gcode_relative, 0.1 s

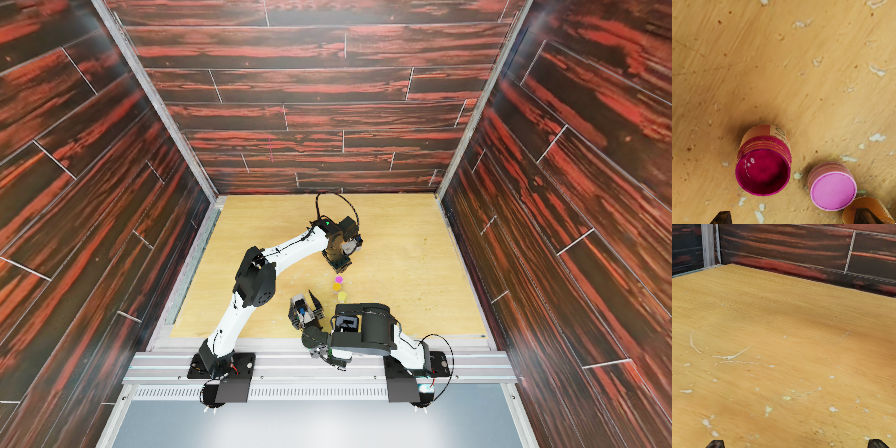R 195 65 85, 92 38 -7, 39 -91 12, 62. L 329 -66 68, 7 -14 -99, -83 -55 2, 55. Camera -112 -56 884, 62 0 -79, 0 -100 0

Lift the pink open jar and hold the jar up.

T1 G91 G1 X0.0 Y0.0 Z0.0 A0.0 B0.0 C0.0 S62.1
T2 G91 G1 X0.0 Y0.0 Z0.0 A0.0 B0.0 C0.0 S55.7
